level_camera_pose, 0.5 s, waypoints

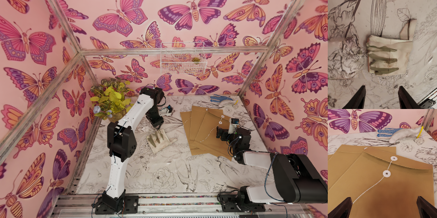R 380 723 432, 5 43 90, 100 4 -7, 95. L -57 664 424, 8 99 -8, 53 -11 -84, 51. Camera 800, -1 77 64, 100 1 0
R595681358505543590600504493095 L486666356508599492553489416051

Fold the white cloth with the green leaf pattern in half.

L486660352498600501556502417052
